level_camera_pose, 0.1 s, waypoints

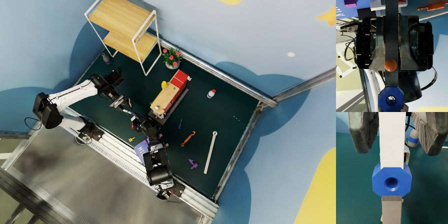R -188 908 173, -65 13 74, 72 -18 67, 10. L -212 833 183, 66 38 -65, 74 -18 65, 27. Camera 1007, 1 98 21, 100 -1 0
R453727293435513574572482567010 L447708296566538435574482565027

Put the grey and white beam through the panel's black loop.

R453726294435513575572482567000 L447708296566539436574482565028
